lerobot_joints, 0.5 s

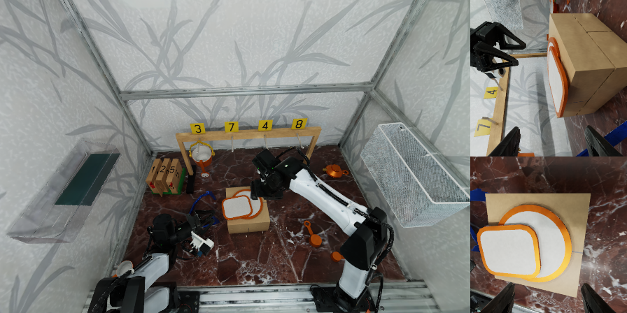R joints 38 108 104 -69 -5 35, 323 -37 182, 17 25 -95, 8 -97 -24, 63. L joints 1 70 11 42 58 105, 262 162 135, 50 -85 -15, -8 14 -99, 65. Camera -54 50 869, 65 1 -76, -2 -100 -3
{"right_j1.pos": 37.7, "right_j2.pos": 107.5, "right_j3.pos": 104.1, "right_j4.pos": -68.9, "right_j5.pos": -5.3, "right_j6.pos": 35.2, "right_grip.pos": 69, "left_j1.pos": 1.0, "left_j2.pos": 70.1, "left_j3.pos": 10.7, "left_j4.pos": 42.1, "left_j5.pos": 58.1, "left_j6.pos": 105.2, "left_grip.pos": 71}

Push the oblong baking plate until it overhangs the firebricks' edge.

{"right_j1.pos": 41.5, "right_j2.pos": 122.3, "right_j3.pos": 119.2, "right_j4.pos": -77.2, "right_j5.pos": -9.4, "right_j6.pos": 39.6, "right_grip.pos": 70, "left_j1.pos": 0.6, "left_j2.pos": 70.1, "left_j3.pos": 10.7, "left_j4.pos": 42.2, "left_j5.pos": 57.5, "left_j6.pos": 104.9, "left_grip.pos": 72}
